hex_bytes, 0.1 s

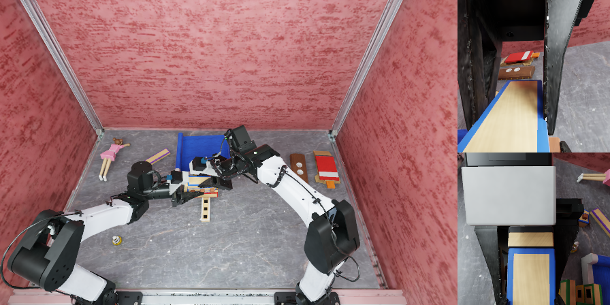R -82 656 428, -81 58 0, -15 -22 97, 31. L -94 698 430, 97 15 18, 15 23 -96, 42. Camera 893, 0 77 64, 100 0 0

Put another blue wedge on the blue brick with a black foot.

7B87F38238137C4827FFF8557F67FE7F1832850FFF
